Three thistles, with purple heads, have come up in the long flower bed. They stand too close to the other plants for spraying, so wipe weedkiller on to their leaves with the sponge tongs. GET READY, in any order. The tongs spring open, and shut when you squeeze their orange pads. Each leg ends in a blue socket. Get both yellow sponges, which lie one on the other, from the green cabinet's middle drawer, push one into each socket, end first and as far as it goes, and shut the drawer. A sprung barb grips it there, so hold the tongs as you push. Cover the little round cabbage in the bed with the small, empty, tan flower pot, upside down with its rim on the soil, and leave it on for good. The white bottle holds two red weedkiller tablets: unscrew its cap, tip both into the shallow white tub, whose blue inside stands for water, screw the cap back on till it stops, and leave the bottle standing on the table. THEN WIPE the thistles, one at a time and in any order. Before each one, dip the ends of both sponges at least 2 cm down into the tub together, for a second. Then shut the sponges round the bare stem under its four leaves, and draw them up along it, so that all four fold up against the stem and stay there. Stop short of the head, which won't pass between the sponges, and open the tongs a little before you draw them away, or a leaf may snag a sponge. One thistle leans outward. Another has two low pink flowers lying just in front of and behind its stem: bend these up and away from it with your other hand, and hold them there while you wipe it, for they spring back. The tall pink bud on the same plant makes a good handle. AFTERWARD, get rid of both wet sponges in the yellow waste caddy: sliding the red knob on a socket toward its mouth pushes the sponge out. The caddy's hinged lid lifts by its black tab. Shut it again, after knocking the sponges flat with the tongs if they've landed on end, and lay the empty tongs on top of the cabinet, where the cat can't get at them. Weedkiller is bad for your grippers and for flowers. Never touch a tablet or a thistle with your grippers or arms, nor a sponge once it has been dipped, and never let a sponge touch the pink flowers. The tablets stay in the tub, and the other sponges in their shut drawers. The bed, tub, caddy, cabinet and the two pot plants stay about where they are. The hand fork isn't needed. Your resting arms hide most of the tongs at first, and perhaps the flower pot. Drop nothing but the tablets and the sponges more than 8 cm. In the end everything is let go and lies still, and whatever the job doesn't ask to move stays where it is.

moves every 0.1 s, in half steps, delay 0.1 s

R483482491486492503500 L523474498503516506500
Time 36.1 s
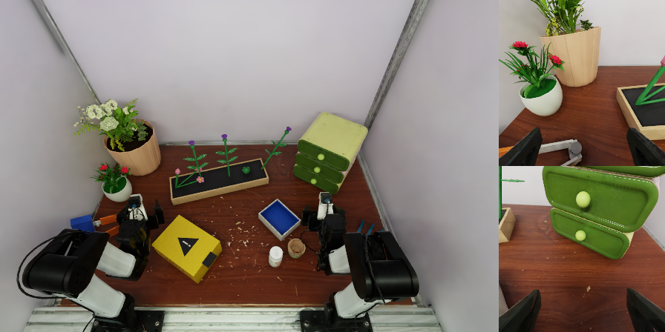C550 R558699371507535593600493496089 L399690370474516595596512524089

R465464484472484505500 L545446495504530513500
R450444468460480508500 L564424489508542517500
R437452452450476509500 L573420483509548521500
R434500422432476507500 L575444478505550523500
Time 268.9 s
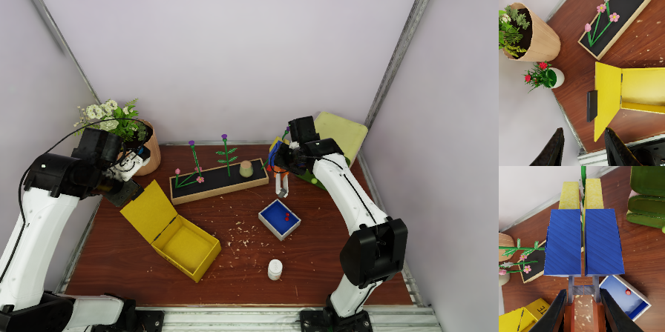C550 R522659388474580554589542480032 L412638350489587548578537450042

R493502438473510512469
R486506416460516516469
R481510402451518519490
R481508396447520520490
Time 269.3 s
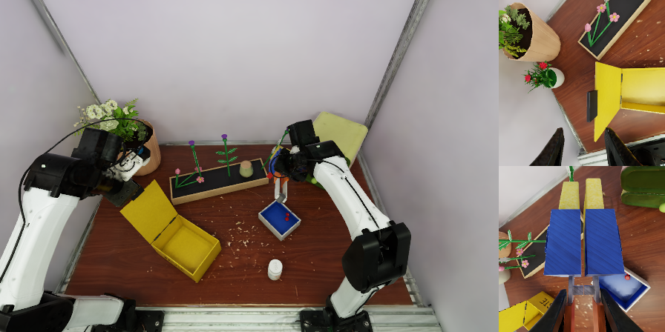C550 R520662379473586544585542468032 L412638350489587548578537450042

R483504395447522520490
R483502392447524517490
R483502395449524516490
R486500416459518512490
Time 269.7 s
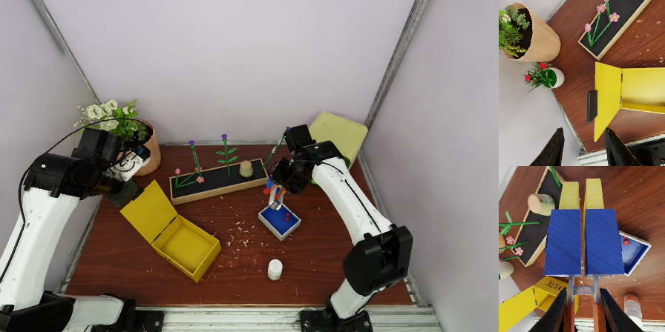C550 R518663366471592527577539450032 L412638350489587548578537450042

R490500426462518509490
R493502432464516506490
R493502435466514505490
R494500439469512505490
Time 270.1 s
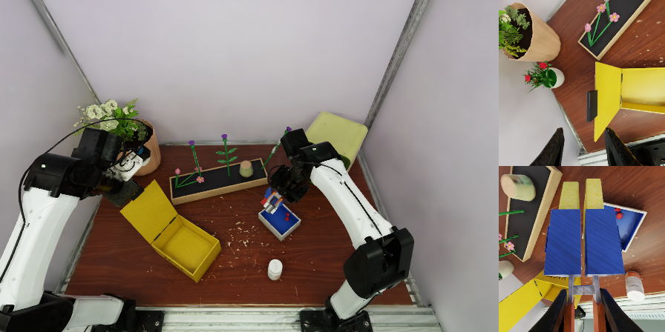C550 R516664359470594517572534439032 L412638350489587548578537450042

R496498449474508505490
R497500453473508504490
R497502456472508505490
R498504458470508504490
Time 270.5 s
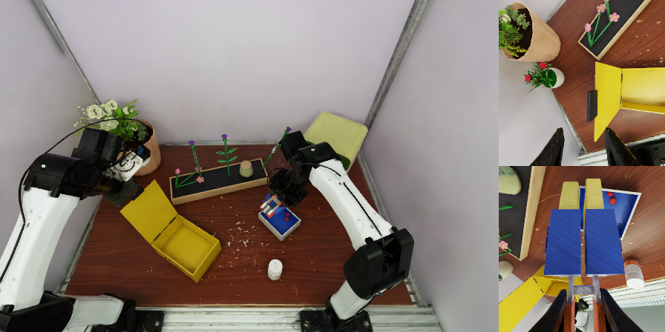C550 R516665355469594512568531434032 L412638350489587548578537450042

R498508469472508505490
R498510480472506505490
R499512487472506505490
R500512489476504504490
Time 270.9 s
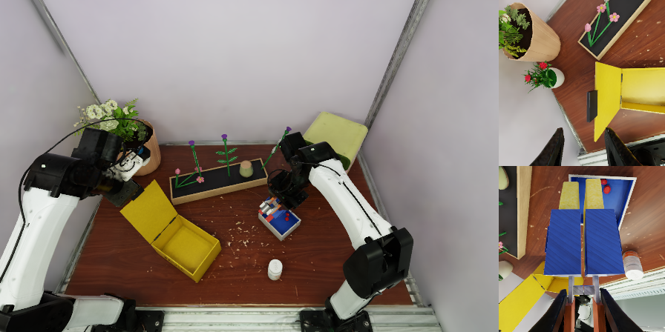C550 R515665353467594506566527430032 L412638350490587548578537450042

R503510486480502502490
R503504483483502502490
R503504483483502502490
R503504483484502501490
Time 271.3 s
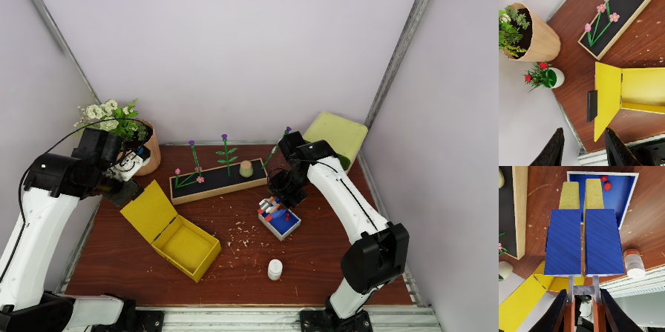C550 R514666354466594504565526429032 L412638350490587548578537450042

R505504485484502501490
R503506486486500500490
R502506487489500500490
R502504490493500498490
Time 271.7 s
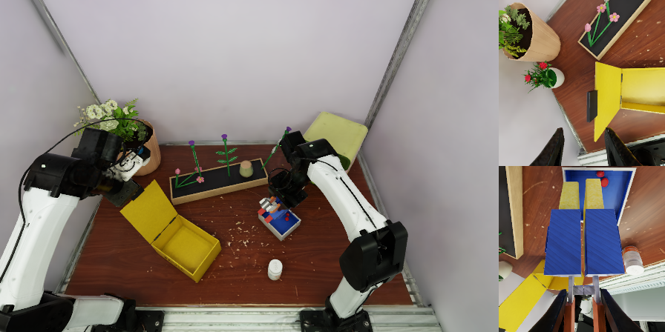C550 R515666353466594500564523427032 L412638350490587548578537450042

R500500494
hold
hold
hold
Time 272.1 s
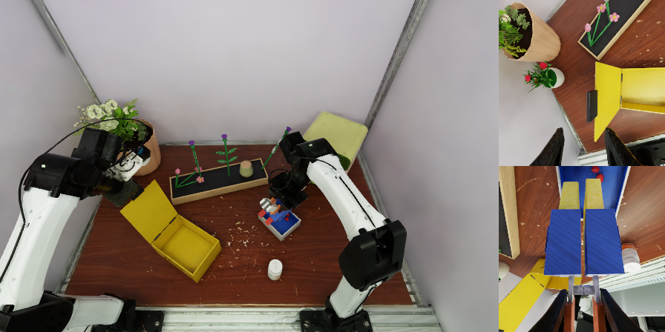C550 R515666352466594498564522426032 L412638350490587548578537450042

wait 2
R501510507493504501490
R503518511487508501490
R505526517482508504490
R507528519479508507490
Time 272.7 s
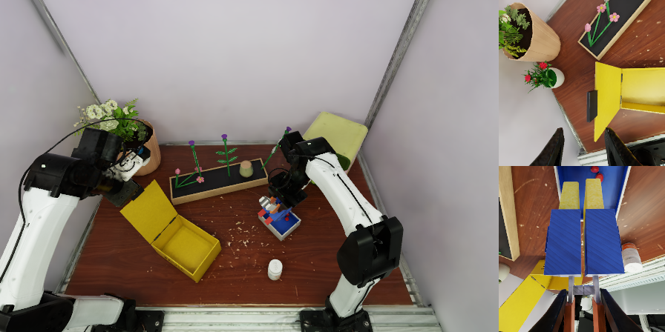C550 R515669354466594494562518424032 L412638350490587548578537450042

R507530516480506511490
R507530510481504512490
R504522502488500511490
R503520500488498511490
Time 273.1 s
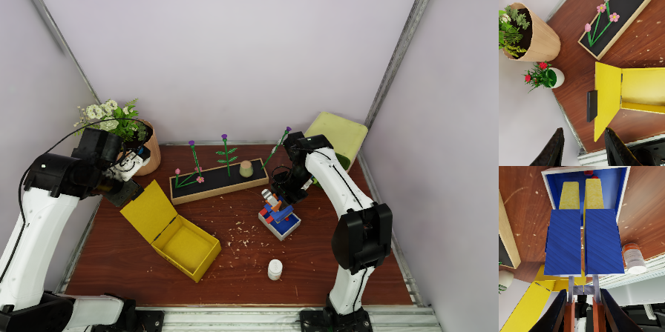C550 R517673357462592488557513419032 L412638350490587548578537450042

R501522499490496510490
R503526497490496510490
R503524497491496508490
R503520494491496508490
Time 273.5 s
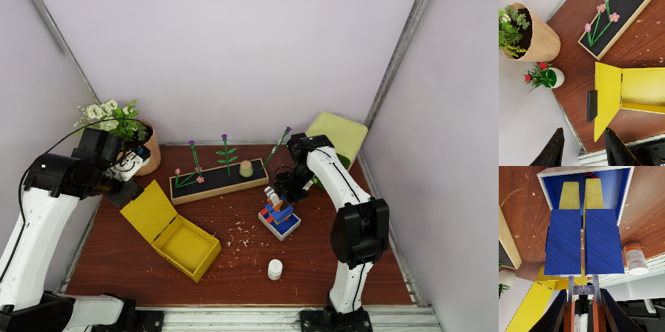C550 R518676359458590485556512418032 L412638350490587548578537450042

R503522494491496508490
R504524496490496510490
R504524496490496510490
R502520493491496508490
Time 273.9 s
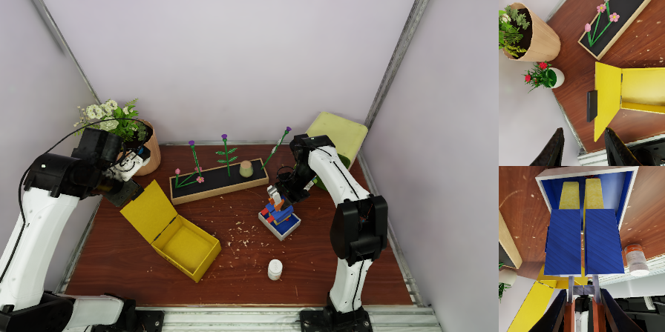C550 R519678360456588483556512418032 L412638350490587548578537450042

R499514490494496506490
R496510487496496504490
R497508486494496503490
R497508486494496503490
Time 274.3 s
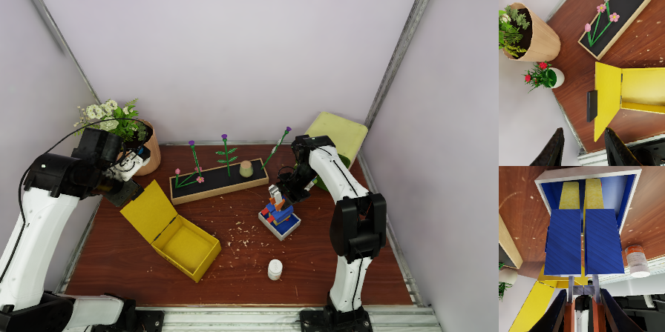C550 R519679360455587482556512418032 L412638350490587548578537450042

R497508486494496503490
R499508487494496503490
R500506489
R499502493
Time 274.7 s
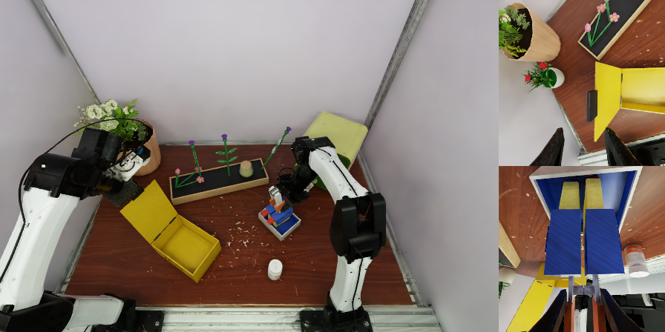C550 R519680359454587480557512419032 L412638350490587548578537450042

R500502494
R502500496
hold
hold
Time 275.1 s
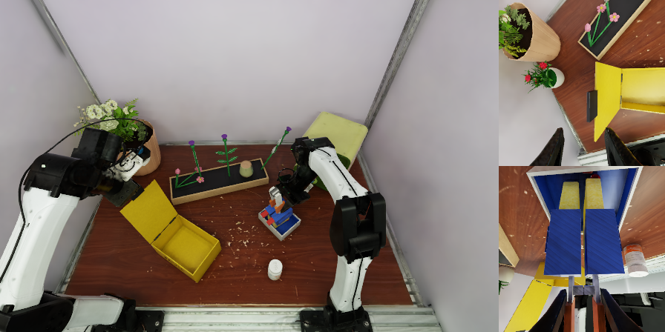C550 R518680359454586480557512419032 L412638350490587548578537450042

hold
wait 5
R493482493507500493490
R486462486514500486490
R485446478522498482490
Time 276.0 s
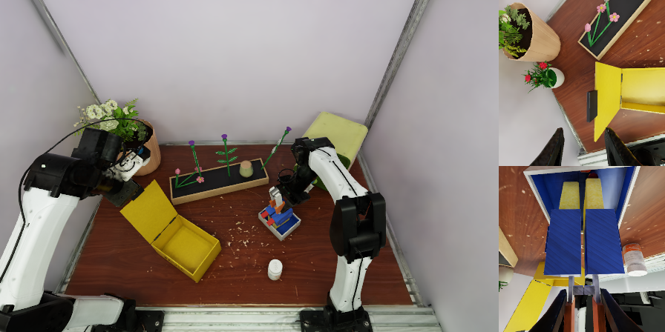C550 R518680358455587479557510419032 L412638350490587548578537450042

R484426474529498478490
R491420467541494480490
R498422466550492480490
R495430477553486480490
